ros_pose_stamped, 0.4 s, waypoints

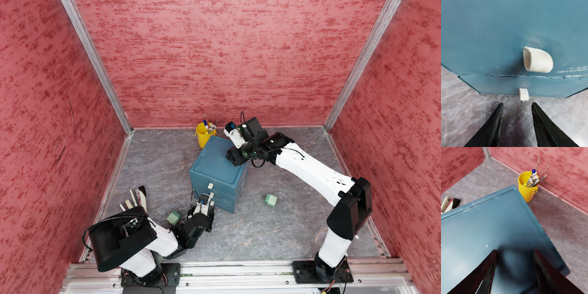R 372 -2 235, 51 40 -76, 63 -78 1, 54. L 234 109 42, 83 -31 -45, -36 -93 -1, 42. Camera -141 57 880, 65 -1 -76, -2 -100 0
right_pose: {position: {x: 0.3717, y: -0.0020, z: 0.2351}, orientation: {x: -0.884, y: -0.316, z: -0.327, w: 0.112}}
right_gripper: {position: 0.0537}
left_pose: {position: {x: 0.2341, y: 0.1086, z: 0.0419}, orientation: {x: 0.838, y: -0.157, z: 0.514, w: 0.091}}
left_gripper: {position: 0.0417}

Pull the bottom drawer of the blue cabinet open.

right_pose: {position: {x: 0.3591, y: -0.0099, z: 0.2092}, orientation: {x: -0.899, y: -0.321, z: -0.283, w: 0.097}}
right_gripper: {position: 0.0545}
left_pose: {position: {x: 0.2426, y: 0.0958, z: 0.0417}, orientation: {x: 0.838, y: -0.171, z: 0.507, w: 0.105}}
left_gripper: {position: 0.0414}
